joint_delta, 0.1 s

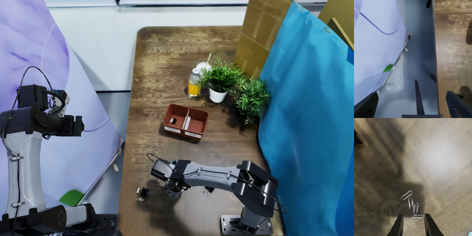R joints 66 99 61 -46 0 18, 129 -21 43, 4 9 -100, 75 -66 -3, 30. L joints 12 77 97 -84 5 11, 274 352 312, 46 0 -89, 0 -100 0, 92. Camera -111 -20 965, 55 -1 -84, 0 -100 1

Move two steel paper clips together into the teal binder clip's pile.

R509499507501500512501 L500500500500500500501
